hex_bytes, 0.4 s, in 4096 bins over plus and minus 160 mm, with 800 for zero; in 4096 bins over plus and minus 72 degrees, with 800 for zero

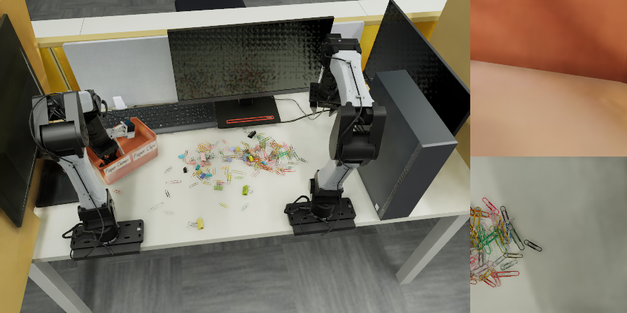R 259 764 818, 1 99 17, 99 1 -14, 45. L -402 931 771, 9 100 -2, 67 -8 -74, 13. Camera 977, 0 76 64, 100 0 0

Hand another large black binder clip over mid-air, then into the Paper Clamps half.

7FC8037FA80080080086D7F480E7F97FE7FF800FFF
